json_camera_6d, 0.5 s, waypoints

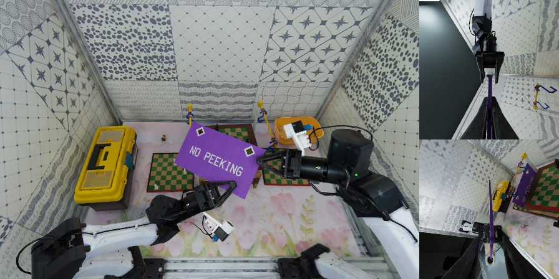R 139 58 534, -92 -10 38, 35 23 91, 37. L 60 124 550, 85 -48 -22, 35 22 91, 5. Camera 879, 1 -63 -78
{"right": {"position": [0.139, 0.058, 0.534], "rotation": [0.175, -0.969, 0.175, 0.355, 0.228, 0.907], "gripper": 0.037}, "left": {"position": [0.060, 0.124, 0.550], "rotation": [0.384, 0.851, -0.357, 0.353, 0.222, 0.909], "gripper": 0.005}}

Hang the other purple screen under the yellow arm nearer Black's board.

{"right": {"position": [0.115, 0.055, 0.544], "rotation": [0.186, -0.966, 0.180, 0.351, 0.237, 0.906], "gripper": 0.038}, "left": {"position": [0.060, 0.124, 0.550], "rotation": [0.384, 0.851, -0.357, 0.353, 0.222, 0.909], "gripper": 0.000}}
